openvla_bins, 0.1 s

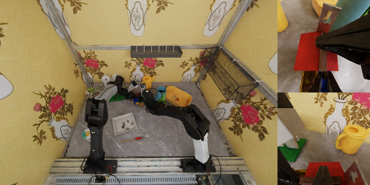R 19 -3 848, -31 -47 82, 94 -26 21, 0. L -28 34 853, 78 33 54, 33 51 -79, 10. Camera 802, -1 -64 -77

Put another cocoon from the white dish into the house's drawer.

128 128 128 128 128 128 0 128 128 128 128 128 128 22
